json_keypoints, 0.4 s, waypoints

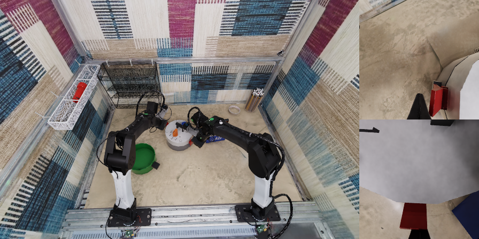R 354 -40 88, 19 23 -96, 80 -60 1, 0. L 502 158 89, 51 -31 -80, -53 -85 -1, 0. Camera -113 60 882, 63 -1 -78, -3 -100 -1
{"right": {"points": [331.9, -67.4, 202.3, 346.3, -33.8, 87.6, 362.2, -45.9, 87.8]}, "left": {"points": [440.6, 195.5, 185.7, 496.3, 149.8, 89.2, 507.0, 166.7, 89.5]}}

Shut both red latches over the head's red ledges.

{"right": {"points": [324.0, -74.3, 211.3, 337.6, -39.0, 97.0, 353.8, -51.0, 96.9]}, "left": {"points": [447.0, 198.5, 191.3, 502.0, 149.6, 96.0, 513.5, 166.6, 96.1]}}
